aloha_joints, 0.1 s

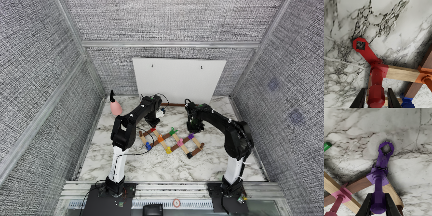R joints 25 111 87 -66 0 22, 328 -151 76, 0 0 -100, 5 -100 0, 19. L joints -25 126 108 -73 1 22, 384 125 77, -1 0 -100, -73 -68 0, 32. Camera -124 59 886, 64 0 -77, 0 -100 0
[-0.433, 2.192, 1.891, -1.271, 0.014, 0.376, 0.34, 0.434, 1.934, 1.511, -1.155, -0.004, 0.383, 0.21]

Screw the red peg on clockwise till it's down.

[-0.428, 2.194, 1.898, -1.266, 0.034, -0.316, 0.34, 0.434, 1.934, 1.511, -1.155, -0.004, 0.383, 0.00]
